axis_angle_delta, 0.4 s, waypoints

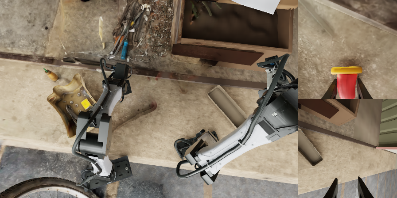R 73 -424 397, 24 -67 -70, -22 -74 63, 30. L 372 58 22, 30 2 -95, -4 -100 -3, 30. Camera 16 20 972, 27 -9 -96, -31 -95 0

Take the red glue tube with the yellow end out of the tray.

right position: 0.0 0.0 0.0; gripper: 3.0
left position: 0.7 -1.4 -0.8; rotation: -0.72 -0.64 -0.28 2.2; gripper: 1.9
